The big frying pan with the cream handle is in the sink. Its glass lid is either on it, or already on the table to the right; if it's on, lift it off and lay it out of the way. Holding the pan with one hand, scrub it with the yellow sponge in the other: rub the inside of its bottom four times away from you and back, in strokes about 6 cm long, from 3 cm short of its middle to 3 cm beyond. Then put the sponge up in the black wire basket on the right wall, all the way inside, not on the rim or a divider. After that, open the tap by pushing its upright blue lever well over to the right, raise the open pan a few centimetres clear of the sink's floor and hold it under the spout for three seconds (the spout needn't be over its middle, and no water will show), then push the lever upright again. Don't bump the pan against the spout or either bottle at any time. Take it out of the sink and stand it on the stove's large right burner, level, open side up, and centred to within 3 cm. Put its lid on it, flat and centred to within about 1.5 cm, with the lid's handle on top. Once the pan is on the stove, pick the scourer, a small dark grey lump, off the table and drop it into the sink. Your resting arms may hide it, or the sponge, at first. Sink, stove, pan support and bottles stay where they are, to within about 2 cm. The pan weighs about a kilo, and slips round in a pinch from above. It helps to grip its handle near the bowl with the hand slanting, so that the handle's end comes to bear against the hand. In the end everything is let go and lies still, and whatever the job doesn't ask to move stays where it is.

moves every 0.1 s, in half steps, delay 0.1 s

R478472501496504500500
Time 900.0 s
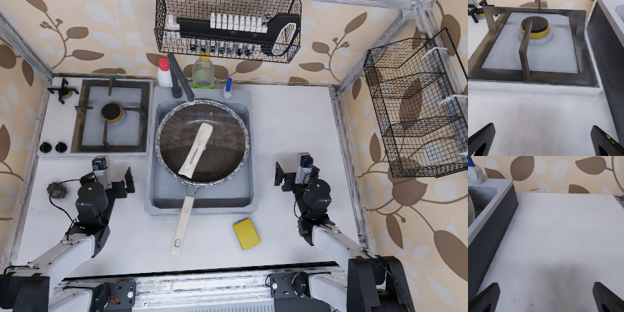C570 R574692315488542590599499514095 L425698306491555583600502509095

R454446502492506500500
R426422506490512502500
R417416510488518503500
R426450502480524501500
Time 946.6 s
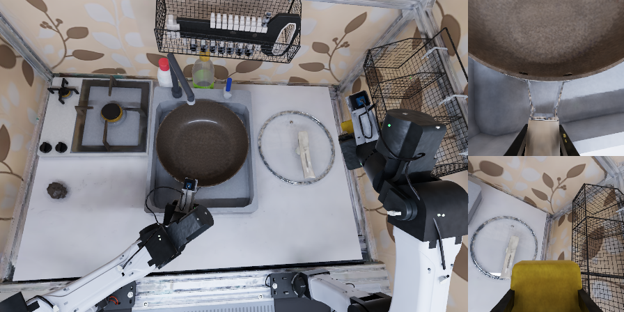C570 R584611310524564573582446520052 L487690281509581558599500483028

R478450491522490507490
R482456493520492507490
R484470497514494505490
R490486504508496502490
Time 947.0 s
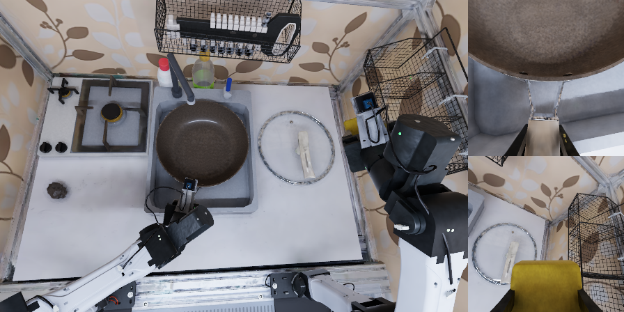C570 R583606309521558578583447518052 L487690281509581558599500483028

R494498506
R498504504
R500506502
R500508502
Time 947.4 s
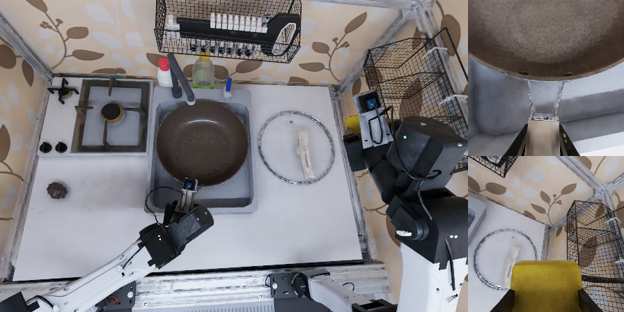C570 R582604309519556581583447517052 L487690281509581558599500483028

R500508500
R500508500
R500506500
R502504500
hold
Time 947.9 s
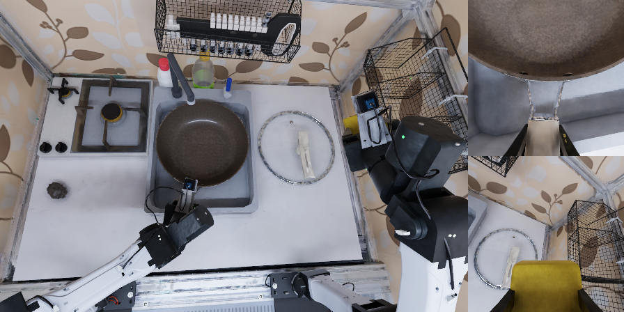C570 R581604309519556580583447518052 L487690281509581558599500483028

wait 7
R536476494502508498490
R571450489506514494490
R593444488506516492490
R595454489504512490490
R568478491498504492490
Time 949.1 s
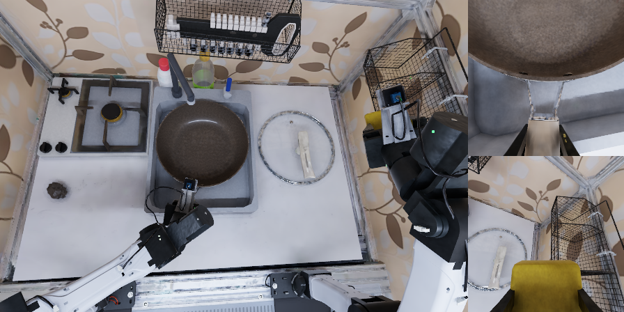C570 R592598308528553580582444508052 L487690281509581558599500483028

R564492499494500492490
R568494503494498492490
R562490503496498492490
R564488503496498490490
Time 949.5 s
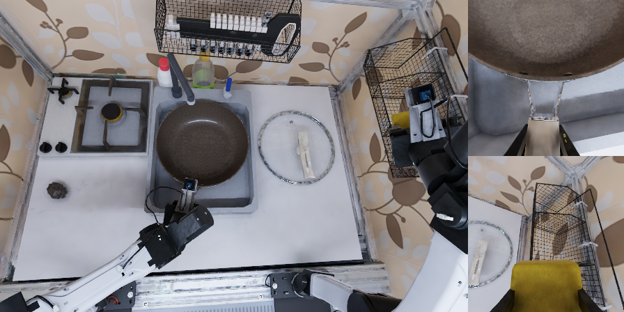C570 R605597308535554577580440506052 L487690281509581558599500483028

R564486505496498490490
R562486503498498492490
R566492503496500492490
R568496503494500492490
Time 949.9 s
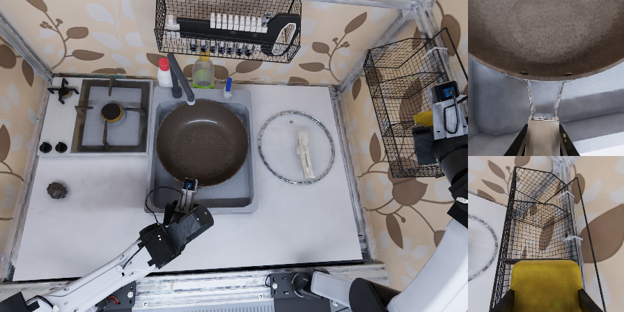C570 R617597309541554574577436504052 L487690281509581558599500483028

R552492502496500492490
R542510502490504494490
R534526502486506497490
R534540498482514499490
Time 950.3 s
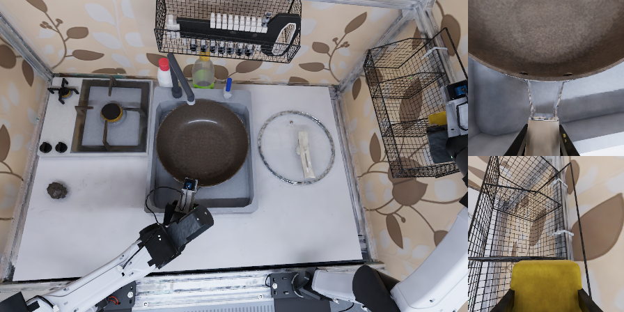C570 R626598311544555570574434505052 L487690281509581558599500483028

R538554496478520499490
R534562492476524503490
R530570491476524509490
R524572491479524517490
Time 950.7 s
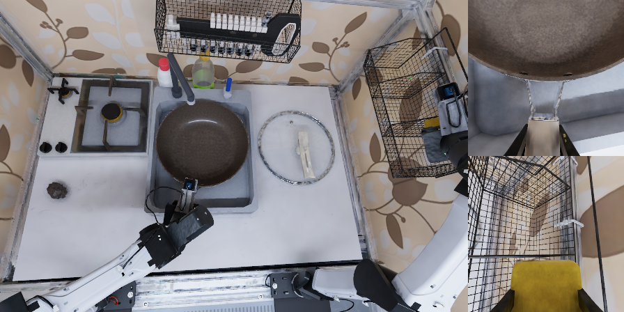C570 R632607311550563559575434507052 L487690281509581558599500483028

R516568491483520519490
R511558488487518519490
R504538490491512516490
R506530492493510514490
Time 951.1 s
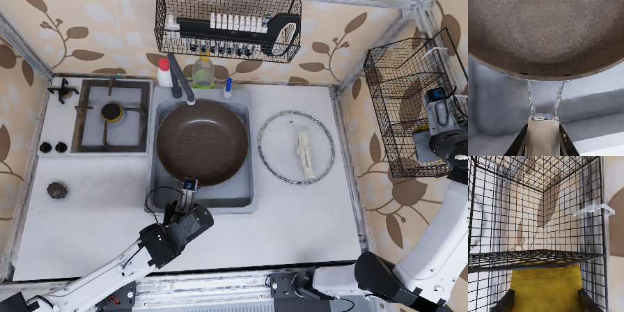C570 R633615312549571551579440507052 L487690281509581558599500483028

R506528492493510512490
R508526492494510510490
R506522490496510510490
R508522490496508510490
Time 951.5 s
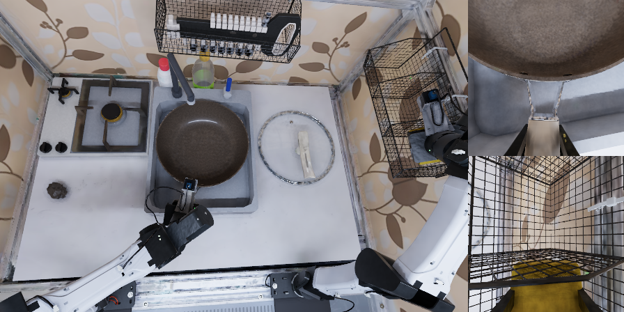C570 R633619312547574547582443508052 L487690281509581558599500483028

R508524490496508510490
R508528492494508510490
R506526494494508510490
R504518494496506508490
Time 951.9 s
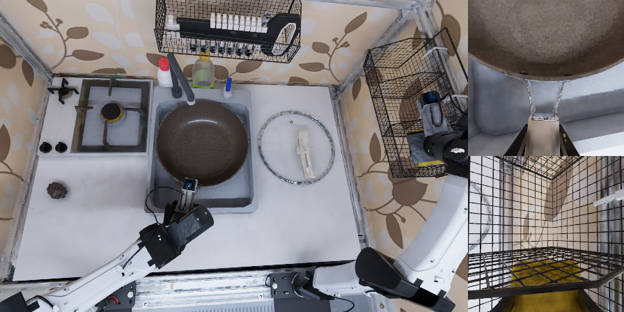C570 R634621312547576545583445507052 L487690281509581558599500483028

R504512492498506506490
R504506492500506504490
R504504492500506504490
R504504492500504504490
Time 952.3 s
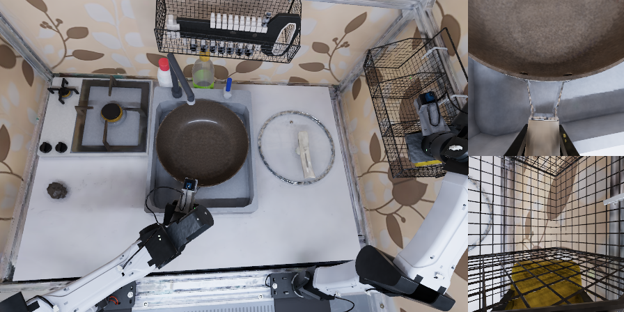C570 R634623312546577543584446507052 L487690281509581558599500483028

R504502492
R502502494
hold
hold
